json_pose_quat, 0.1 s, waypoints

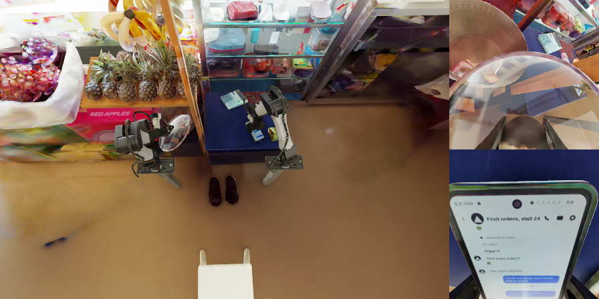R 295 -244 99, -1 -2 -100, 39 -92 1, 79. L 243 304 283, 59 -57 -57, -19 -78 59, 40. Camera -338 -14 1498, 33 -1 -94, -3 -100 0
{"right": {"position": [0.295, -0.244, 0.099], "rotation": [0.008, 0.980, 0.197, -0.004], "gripper": 0.079}, "left": {"position": [0.243, 0.304, 0.283], "rotation": [0.329, 0.885, 0.017, 0.329], "gripper": 0.040}}

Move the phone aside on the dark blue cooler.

{"right": {"position": [0.288, -0.244, 0.078], "rotation": [0.007, 0.981, 0.192, -0.010], "gripper": 0.069}, "left": {"position": [0.243, 0.304, 0.284], "rotation": [0.331, 0.885, 0.019, 0.326], "gripper": 0.000}}
